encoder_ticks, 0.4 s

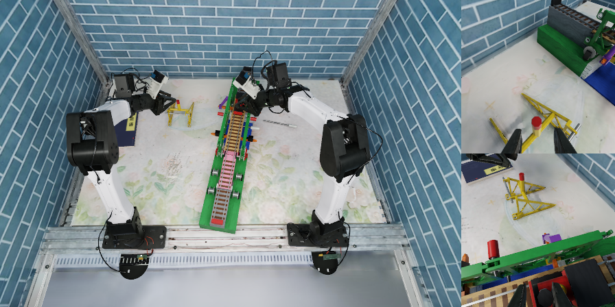R joints 19 109 86 -22 -35 -30, 445 -46 179, 34 73 -59, 90 -44 -2, 24. L joints 5 114 75 -3 47 30, 501 221 139, 56 -69 -45, -76 -65 6, 31. Camera -171 13 890, 49 -3 -87, -1 -100 2
2266,3292,3021,1793,1652,1702,24,2102,3344,2896,2013,2587,2384,31

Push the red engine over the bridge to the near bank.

2290,3229,2946,1830,1679,1734,24,2102,3344,2896,2013,2587,2384,31
